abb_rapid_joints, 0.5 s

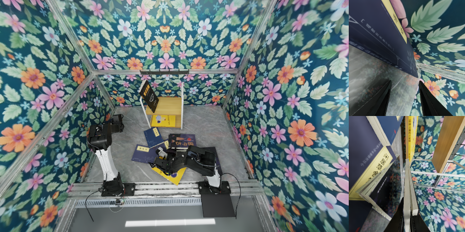R joints 72 112 49 -6 77 -23, 257 -50 74, 95 -23 -22, 22 -2 98, 11. L joints 10 124 71 13 -33 -111, 498 490 33, 52 66 -54, 42 36 83, 56. Camera -120 -48 891, 64 -1 -77, -2 -100 0
T_ROB_R: MoveAbsJ [71.5,111.9,49.1,-5.7,77.4,-23.4], vmax, fine, tool0;
T_ROB_R: g_MoveTo 10.6;
T_ROB_L: MoveAbsJ [10.0,123.6,71.3,12.8,-33.2,-111.0], vmax, fine, tool0;
T_ROB_L: g_MoveTo 55.9;

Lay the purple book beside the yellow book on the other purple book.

T_ROB_R: MoveAbsJ [71.5,110.8,48.4,-4.5,78.1,-24.7], vmax, fine, tool0;
T_ROB_R: g_MoveTo 0.0;
T_ROB_L: MoveAbsJ [10.1,123.3,70.6,14.9,-33.0,-110.7], vmax, fine, tool0;
T_ROB_L: g_MoveTo 56.0;
